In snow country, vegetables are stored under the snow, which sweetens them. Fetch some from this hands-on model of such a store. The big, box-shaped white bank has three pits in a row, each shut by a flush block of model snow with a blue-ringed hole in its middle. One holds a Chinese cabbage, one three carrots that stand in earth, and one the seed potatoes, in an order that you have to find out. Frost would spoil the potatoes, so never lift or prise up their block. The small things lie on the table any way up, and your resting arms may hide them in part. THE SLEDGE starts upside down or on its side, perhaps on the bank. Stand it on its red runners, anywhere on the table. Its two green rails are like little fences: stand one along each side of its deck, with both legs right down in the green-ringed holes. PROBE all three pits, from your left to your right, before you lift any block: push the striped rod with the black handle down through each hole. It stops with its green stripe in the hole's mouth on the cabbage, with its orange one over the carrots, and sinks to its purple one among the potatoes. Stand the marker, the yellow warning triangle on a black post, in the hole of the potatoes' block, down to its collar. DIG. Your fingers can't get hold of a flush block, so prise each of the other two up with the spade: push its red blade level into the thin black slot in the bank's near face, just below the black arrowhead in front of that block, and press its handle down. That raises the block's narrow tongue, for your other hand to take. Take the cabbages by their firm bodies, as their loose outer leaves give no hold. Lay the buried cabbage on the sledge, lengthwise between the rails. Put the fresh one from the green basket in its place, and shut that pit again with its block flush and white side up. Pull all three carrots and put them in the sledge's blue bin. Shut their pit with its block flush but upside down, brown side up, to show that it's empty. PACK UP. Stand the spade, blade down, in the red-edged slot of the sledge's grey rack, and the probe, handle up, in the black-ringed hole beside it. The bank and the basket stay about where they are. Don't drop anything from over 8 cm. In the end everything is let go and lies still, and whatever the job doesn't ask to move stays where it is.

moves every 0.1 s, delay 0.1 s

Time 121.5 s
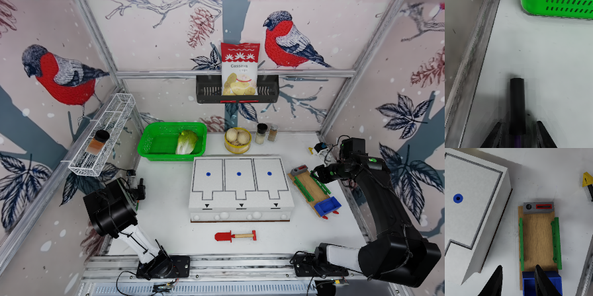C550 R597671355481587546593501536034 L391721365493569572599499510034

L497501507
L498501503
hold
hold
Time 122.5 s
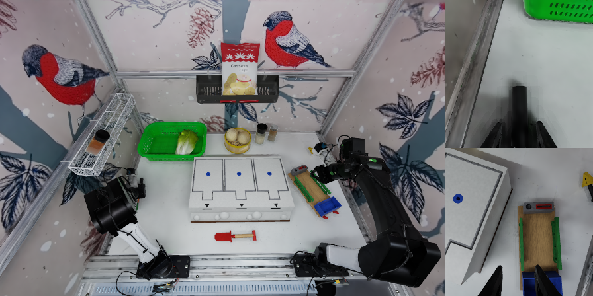C550 R597671355481587546593501536034 L391721367492568573599499512034

L503478476500499500500
L502484482
L503493487
L506501490
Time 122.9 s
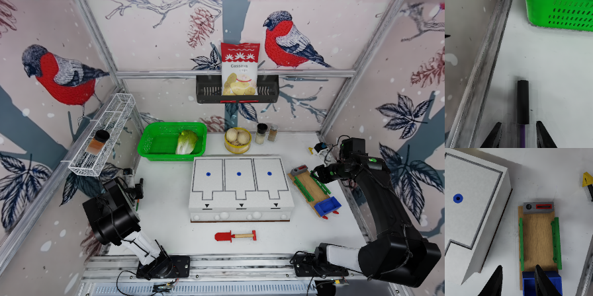C550 R597671355481587546593501536034 L390715363489567573599500514034

L505502491
L505501491
L504500492
L504499493
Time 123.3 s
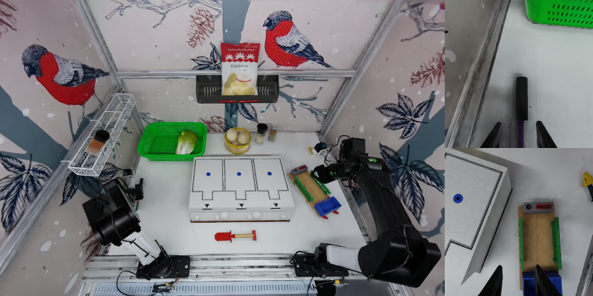C550 R597671355481587546593501536034 L391715362490568572599499514034

L502497497
L501497499
hold
hold
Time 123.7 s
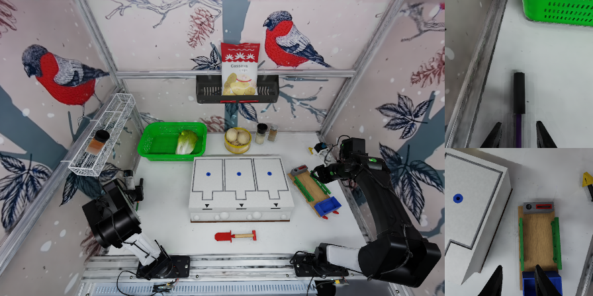C550 R597671355481587546593501536034 L392715361491568573599499513034

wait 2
L498504508501500501500
L497508516502501502500
L497512520
L496516521501500501500
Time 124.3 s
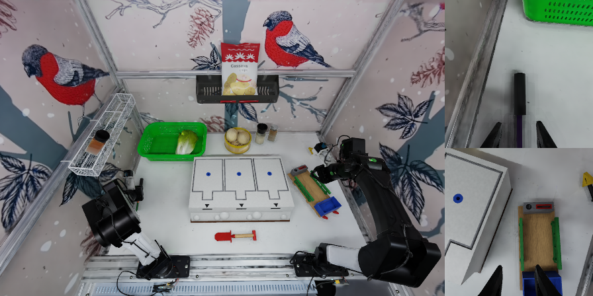C550 R597671355481587546593501536034 L391717361492568573599499512034

L497512521501500501500
L495508519
L495504514
L495502511
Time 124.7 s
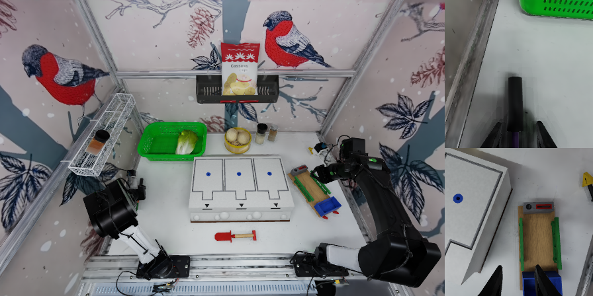C550 R597671355481587546593501536034 L392721365493568573599499510034

L495502509
L496502508
L496502508
L496503508
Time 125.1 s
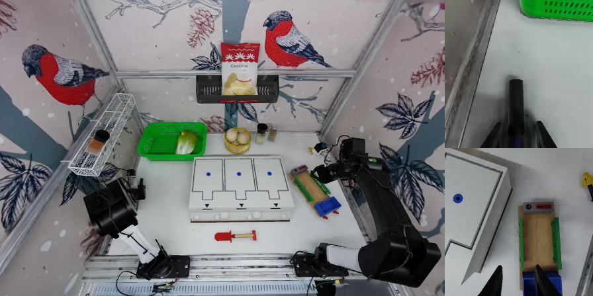C550 R597671355481587546593501536034 L392720365493568573599499510034

L496502506
L497501504
L499500501
L500500501
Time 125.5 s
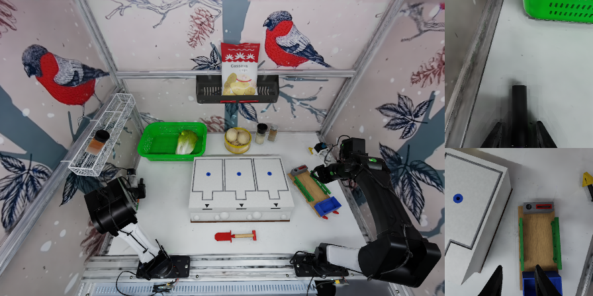C550 R597671355481587546593501536034 L391721367491568573599500512034

hold
hold
hold
L501501500499501499466
L501501500499501499466
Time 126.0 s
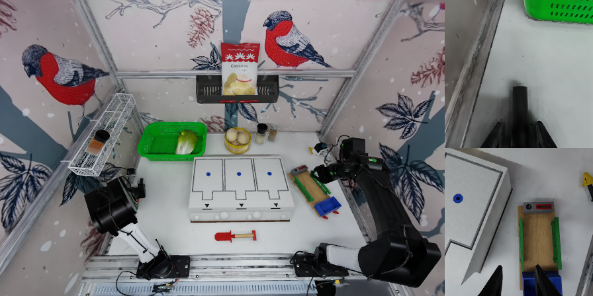C550 R597671355481587546593501536034 L391721367491568573599500512025

L501501499499501499484
L502502498499501499486
L502502498499501499486
L502501498499501499486
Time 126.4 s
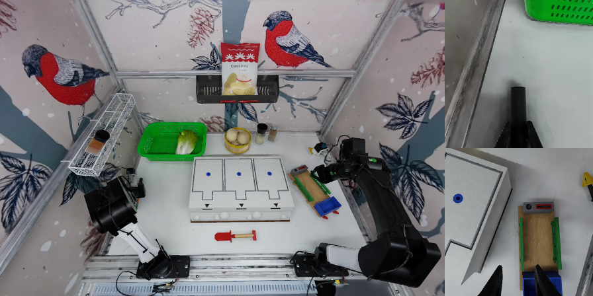C550 R597671355481587546593501536034 L390721367491568573599500512015

R487496501501501505500 L504497496498500498490
R474493502501502510500 L505493494497500497490
R454486503503502518500 L506478496499500497490
R436480504504501524500 L506462498502500498490
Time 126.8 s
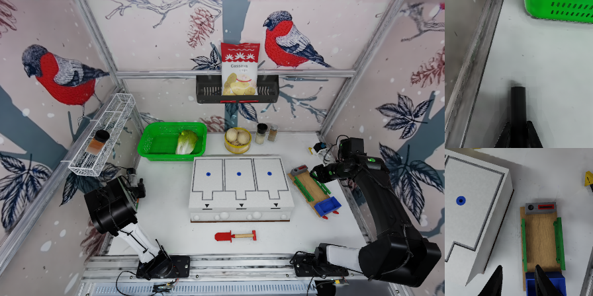C550 R594670356479586546594504535034 L391721367492570571599498512015

R424473504506500528500 L521446505511503500490
R420469504507500530500 L538438509519506500490
R418467505507499531500 L560446506522510497490
R419465505506499531500 L572456501521513494490
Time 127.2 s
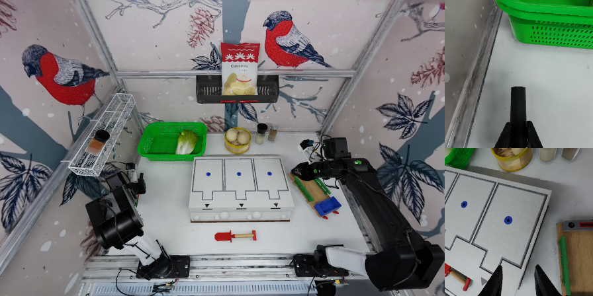C550 R571665356459578548589524538034 L398707368495563578600498508015

R419462506506499532500 L573458500520514493490
R419460506507499532500 L571454501520514493490
R420459506507498532500 L568448501521514493490
R420457506507498532500 L567447499520514492490
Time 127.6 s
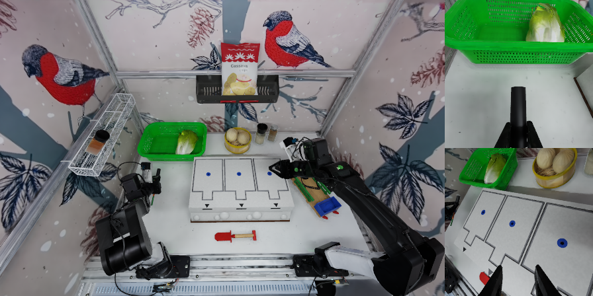C550 R546659355438563547578545543034 L422697367512549586599492491015

R420460508507498531500 L565446498519515492490
R420465509506498530500 L564445496519515492490
R427475511504499525500 L563445495519515492490
R433481514504500521500 L562445493519515492490
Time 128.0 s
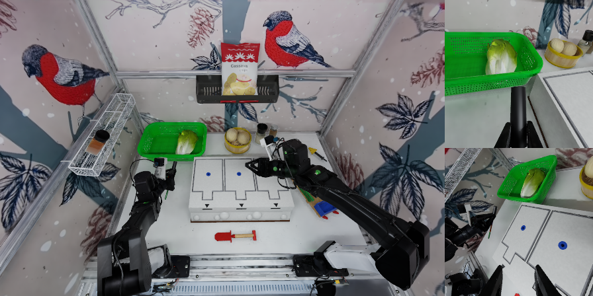C550 R520653354421543544561563548034 L444682367531532589595489471015

R446487516504501514500 L561444491519515492490
R454490517504501510500 L559442490520514492490
R465487517505501507500 L558440489522514491490
R472484515506501506500 L556437490524513491490
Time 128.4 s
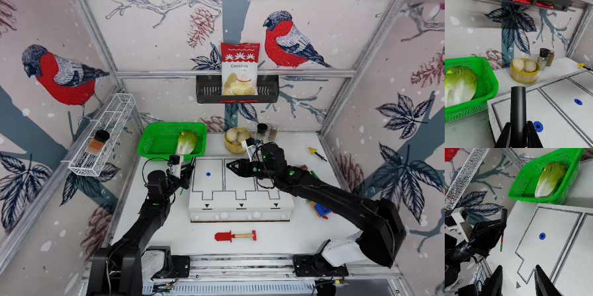C550 R504658357417538541555569547034 L467669364552517584585487450015

R482482510506501506500 L549448491523511491490
R488481507505501505500 L543461492521509491490
R492481505505501505500 L524487496512504494490
R493481504505501505500 L510505499506500496490
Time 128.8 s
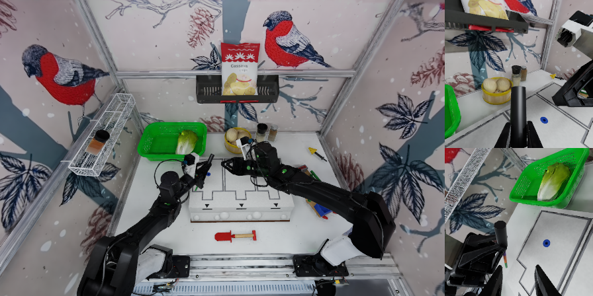C550 R500658359417537541554569548034 L486660361566502575575491434015

R493483504505500504500 L498506500504498497490
R493483503504500504500 L496500500503497497490
R494485503504500504500 L496491499505498497490
R497490502503500503500 L496487498505498497490
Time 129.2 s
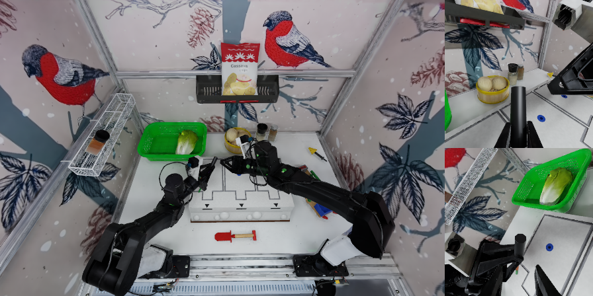C550 R498654360416533542552569550034 L487665361567501574574491433015

R499496501 L496489498505498497490
L496491498504498497490
L496492498504498498490
L497493499503498499490
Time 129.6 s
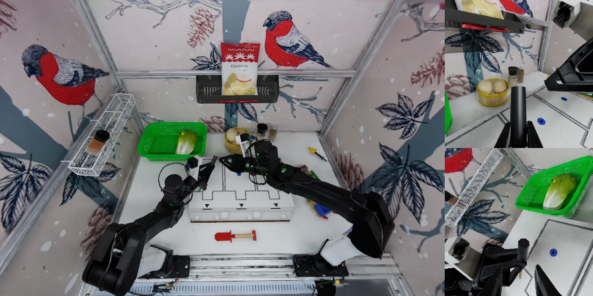C550 R498653360415531543551569551034 L487663361567499574574491433015

L498494500
L499497500
hold
hold
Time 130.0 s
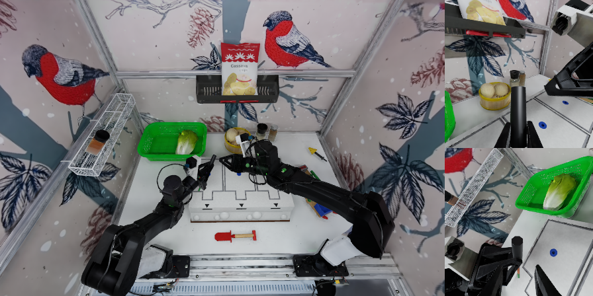C550 R498653360415531543551569551034 L486661361566496575575492434015

hold
L501502500
L501502500
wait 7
R493503504
R486506507500501499500
R479506510
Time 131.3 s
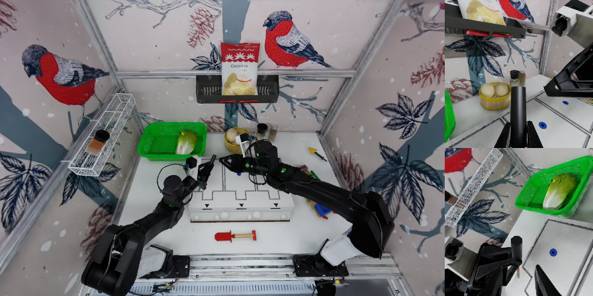C550 R497654361415532543551569550034 L487661361566496575575492434015

R477501511502500500500
R480495511
R483492511503501502500
R485492509503501502500
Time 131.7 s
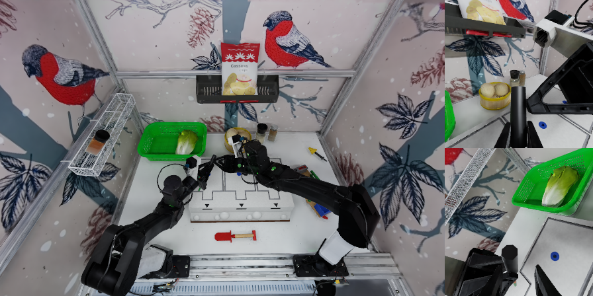C550 R491659363416535542553569549034 L487662361566496575575492434015

R485493508503500502500
R490493506502500502500
R494492505502500502500
R496490503502500502500
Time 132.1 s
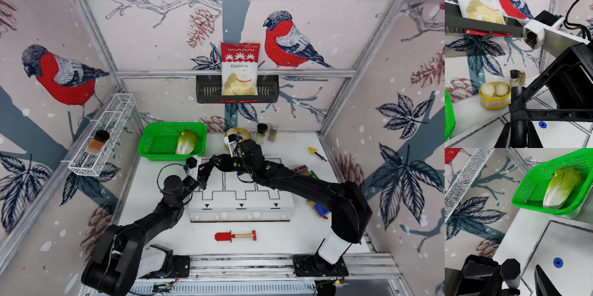C550 R488660365416535542553569550034 L487662361566496575575492434015

R497489503503500502500
R497490503502500502500
R497491502
R497492502
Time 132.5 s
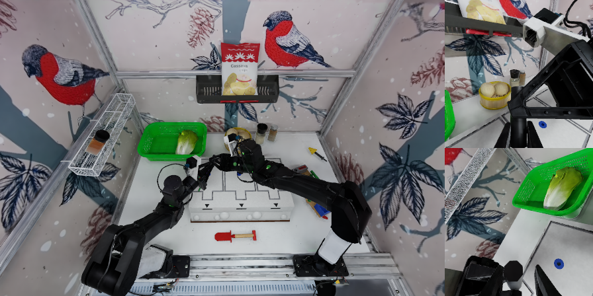C550 R487658365416534542553569550034 L487662361566497575575492434015

R498496501
R499499501501500501466
R499500500501500500466
R499500500500500500486
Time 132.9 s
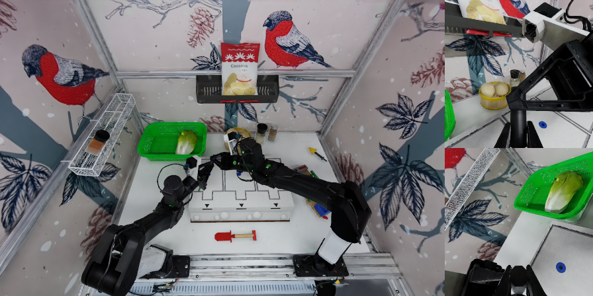C550 R487657366416533543552569551015 L487662361566497575575492434016

R499500499500500500486
R499500499500500500486
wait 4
L500500500500500500522
L500500500500500500522
L500500500500500500519
R502499502
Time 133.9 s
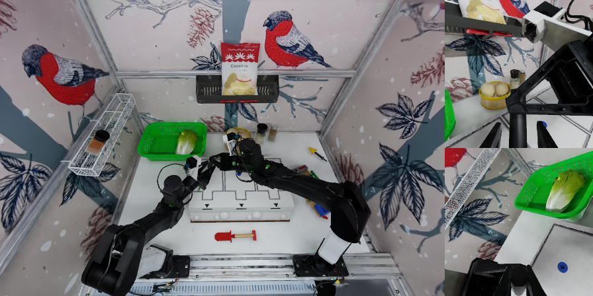C550 R486657365415533542552568551015 L487662361566497575575492434036

R504499504
R503499503
R503499503 L496502492499502500500
R503499502 L491504484498503501500
R502499502 L483503472503506504500
L477500465509508506500
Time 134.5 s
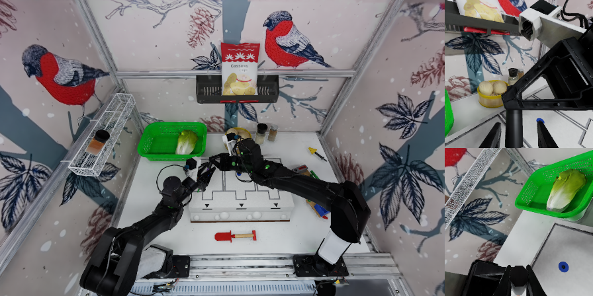C550 R486657365415533542552569551015 L486662358567497574574492433036

R501497503509500492490 L472507478520510518500
R501496505518499483490 L472515492528512528500
R498485508529498475490 L470521508531513533500
R495480508536497469490 L471522514532514534500
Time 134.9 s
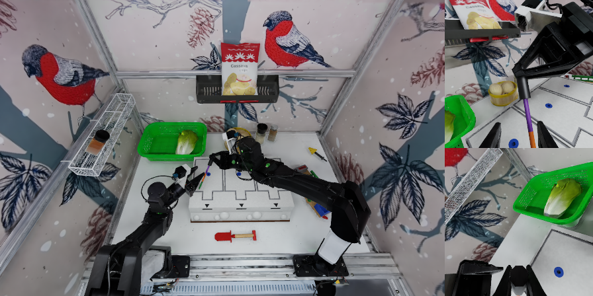C550 R486654367418533546556560557015 L474665355570497571571514431036

R490477505538496468490 L474514516530513529500
R488477504538496469490 L475503515531512525500
R490492504532497474490 L480502512523509518500
R490506503525498480490 L482503511515505512500
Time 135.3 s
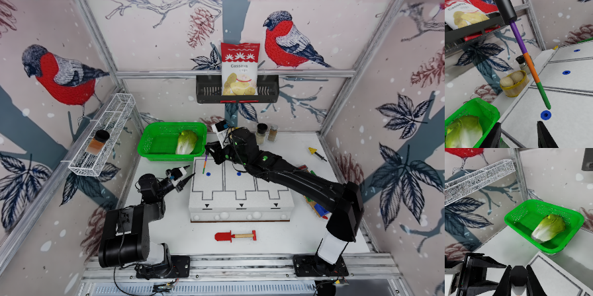C550 R482640369423530557563521575015 L464674362576503565557545431036

R494526501514499486490 L490499505510503507500
R494535499506499492490 L495497502506502504500
R497538497501499494490 L497497499504502502500
R498537496499499495490 L497497500503501501500
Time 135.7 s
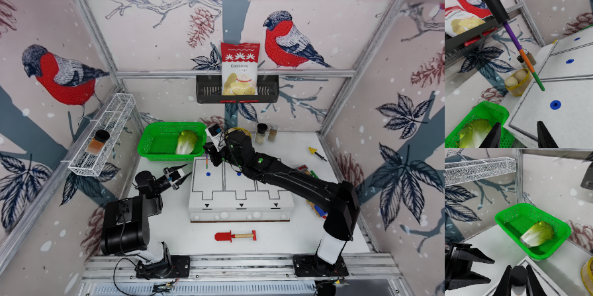C550 R481644370426531560564503577015 L461675364578503562551555434036

R498525496500499496490 L496497501
R498516496 L496498501
R497510497 L497498501
R497510496 L498499501
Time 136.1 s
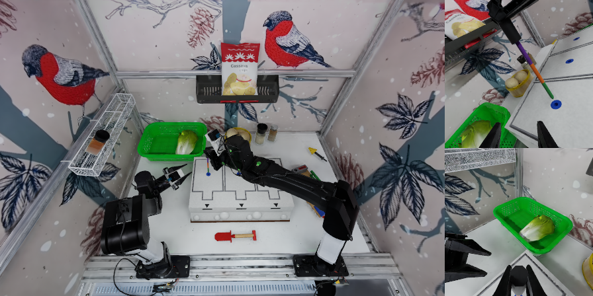C550 R481650370427532560564502577015 L461674364578502562550556434036

R497511496
R498511496
R498509497
R500504499
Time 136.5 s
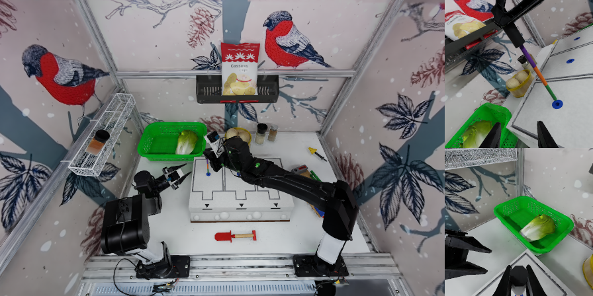C550 R480651369427533560563501577015 L460674364579502562550557435036

hold
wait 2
R501502503
R502505505499501500490
R501507505
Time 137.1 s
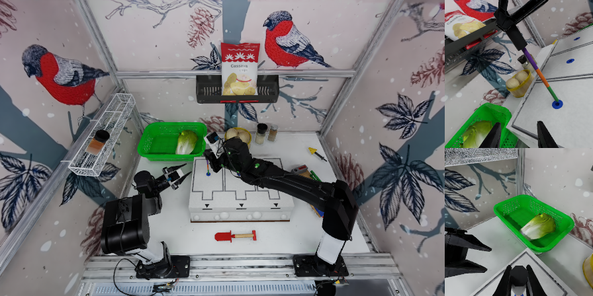C550 R480652369427534560563500577015 L460674364579502562550557435036

R501508505
R502506505
R502503504
R503501504
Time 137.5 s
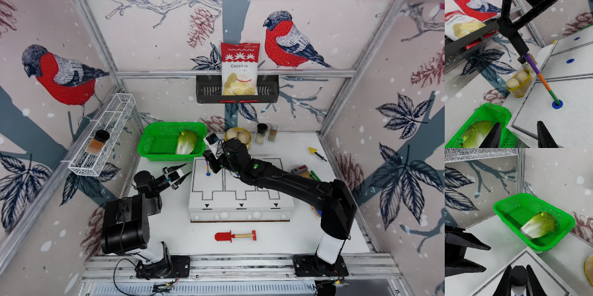C550 R480654370427534559563500577015 L460674364579502562550557435036

R503501504
R503501504
R503501504
R502500503
R501501502
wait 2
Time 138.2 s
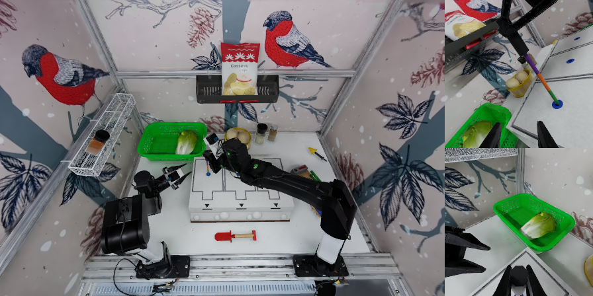C550 R480654370427534559563500577015 L460674364579502562550557435036

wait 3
R500502500499500499490
R500504500
R499505501
R498505501
R498508501
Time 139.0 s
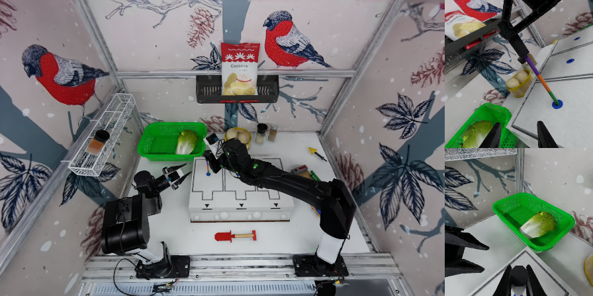C550 R480655370428535560564500577015 L460674364579502562550557435036

R499509501
R499506501
R500506500
R500506500
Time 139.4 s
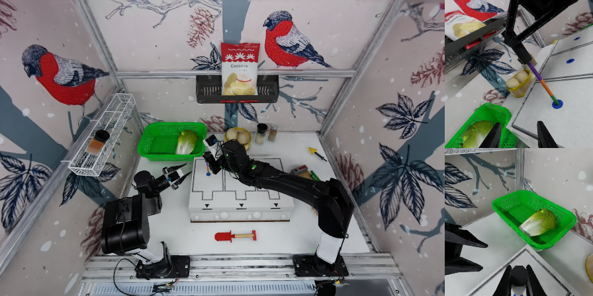C550 R479658371428536559564500577015 L460674364579502562550557435036

R500507500
R500507500
R500508500
R500507500
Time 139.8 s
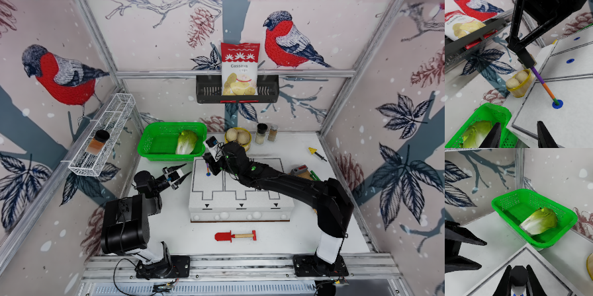C550 R479660371428536559564500577015 L460674364579502562550557435036

R500508500
R499508500501500501490
R499507500
R499508500
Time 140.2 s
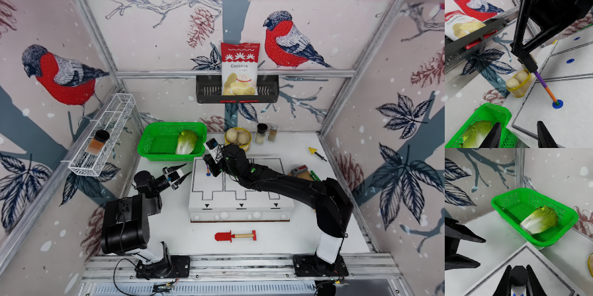C550 R479662370428535559564500577015 L460674364579502562550557435036

R500511500
R500513500
R500500500500500500490
R500500500
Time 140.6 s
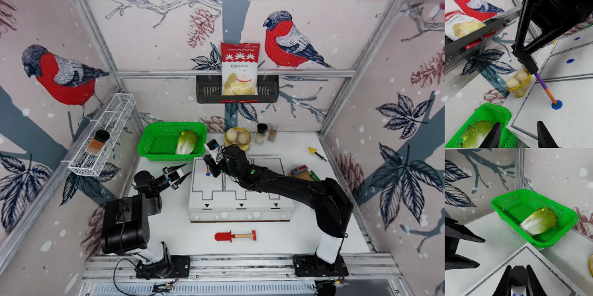C550 R479663371427533560564500577015 L460674364579502562550557435036

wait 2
R500498498499500499490
R499496496498499498490
R500488496498500497490
R501480496497500497490
R502469497498500497490
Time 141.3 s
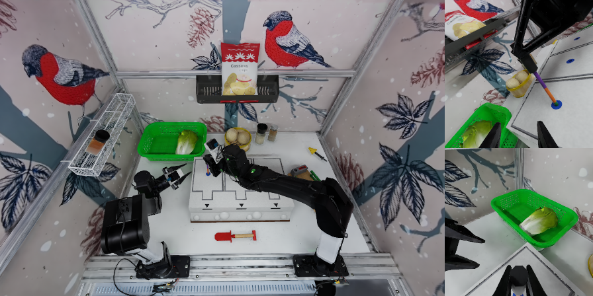C550 R479662371428534560564500577015 L460674364579502562550557435036

R502460496
R502457496500500500490
R502457496502500502490
R502468496
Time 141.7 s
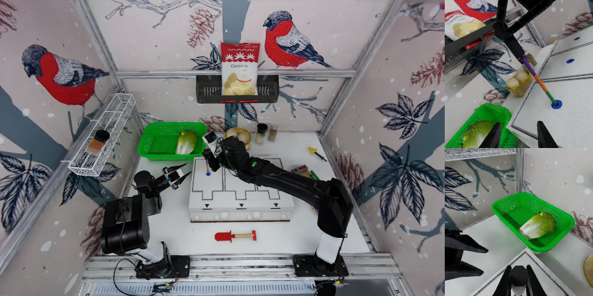C550 R479653372428535560564500577015 L460674364579502562550557435036

R503476495
R514480495
R526479496500501500490
R547475495500504500490
